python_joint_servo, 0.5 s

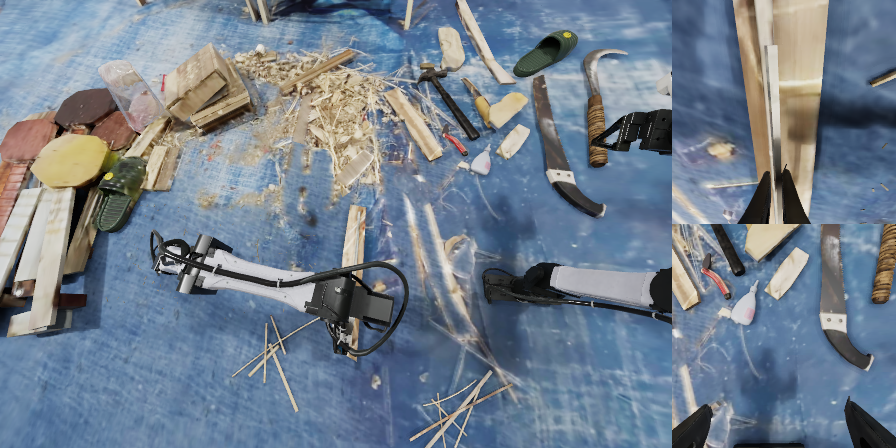R joints -14 78 98 -85 -6 -11, 273 -538 303, 45 1 -89, -2 -100 -2, 92. L joints -98 142 134 -76 -2 84, -68 -11 70, 2 -11 -99, 4 99 -11, 6. Camera -82 -2 722, 32 7 -94, 8 -100 -4
right.servo_j([-0.243, 1.356, 1.706, -1.477, -0.110, -0.184])
right.gripper.move(0.092)
left.servo_j([-1.716, 2.479, 2.342, -1.335, -0.031, 1.463])
left.gripper.move(0.006)

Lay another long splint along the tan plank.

left.servo_j([-1.712, 2.522, 2.341, -1.335, -0.024, 1.446])
left.gripper.move(0.000)
